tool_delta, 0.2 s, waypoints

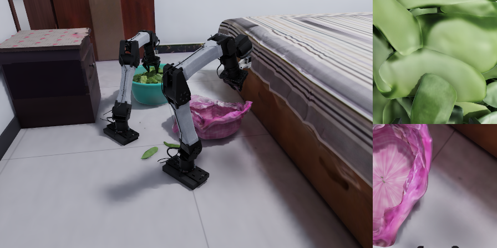R 218 473 1122, 32 88 36, 73 1 -68, 23. L -212 606 1719, 6 97 25, 97 0 -25, 54. Camera 797, 0 50 87, 100 0 0

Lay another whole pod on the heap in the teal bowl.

R499500500500500500501 L501500498500501500501
